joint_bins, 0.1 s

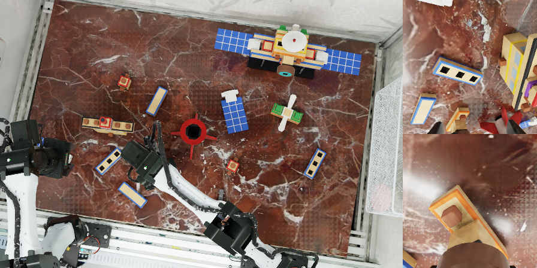R joints 61 127 107 -70 0 33, 206 71 63, 0 -1 -100, 47 -89 0, 51. L joints 19 70 61 -73 18 -70, 219 324 160, 24 -26 -94, 97 0 25, 46. Camera 126 -62 1361, 17 3 -98, 15 -99 0

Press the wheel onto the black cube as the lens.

128 120 131 129 128 128 26 128 128 128 128 128 128 128
